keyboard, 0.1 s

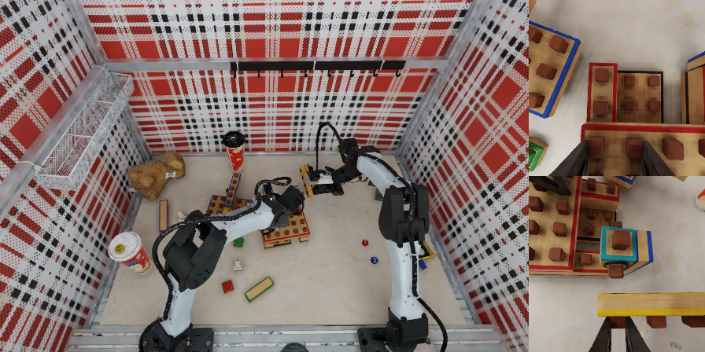R 183 796 590, -66 75 2, -19 -19 96, 13. L 14 821 488, -10 86 50, 98 0 19, 45. Camera 899, 0 77 64, 100 1 0

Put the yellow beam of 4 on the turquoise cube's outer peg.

R> a1 f1 s1 x13 L> x14
